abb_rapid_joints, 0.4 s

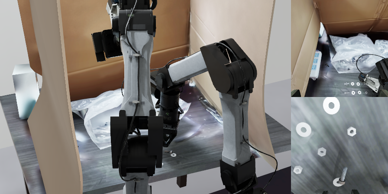R joints 11 101 65 -50 0 -43, 315 -90 54, 7 1 -100, 81 -59 5, 27. L joints -23 65 99 -68 -18 -12, 269 90 424, 84 -2 -54, -3 -100 0, 92. Camera -669 438 844, 79 -37 -49, -42 -91 0
T_ROB_R: MoveAbsJ [11.0,101.1,64.9,-50.0,0.4,-42.9], vmax, fine, tool0;
T_ROB_R: g_MoveTo 27.3;
T_ROB_L: MoveAbsJ [-23.3,64.9,98.5,-68.2,-18.4,-12.2], vmax, fine, tool0;
T_ROB_L: g_MoveTo 92.1;

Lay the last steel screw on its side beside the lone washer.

T_ROB_R: MoveAbsJ [7.4,103.3,61.6,-46.8,0.6,-47.6], vmax, fine, tool0;
T_ROB_L: g_MoveTo 92.2;
